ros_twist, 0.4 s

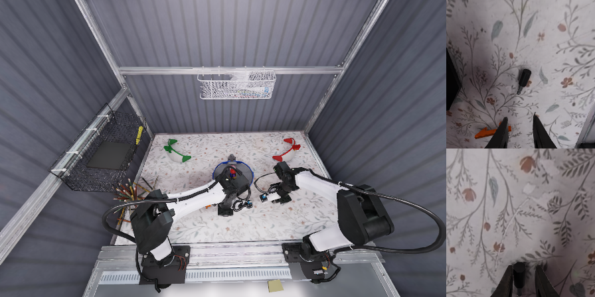R 227 -212 13, -5 18 -98, 96 29 0, 24. L 170 45 68, 1 0 -100, -100 3 -1, 24. Camera -59 56 792, 64 -1 -77, -2 -100 -1

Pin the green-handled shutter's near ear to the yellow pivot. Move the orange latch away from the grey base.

right_twist: {linear: {x: 0.001, y: 0.005, z: 0.027}, angular: {x: 0.00, y: -0.04, z: -0.02}}
right_gripper: {position: 0.024}
left_twist: {linear: {x: 0.022, y: 0.045, z: 0.040}, angular: {x: -0.07, y: -0.03, z: 0.68}}
left_gripper: {position: 0.024}
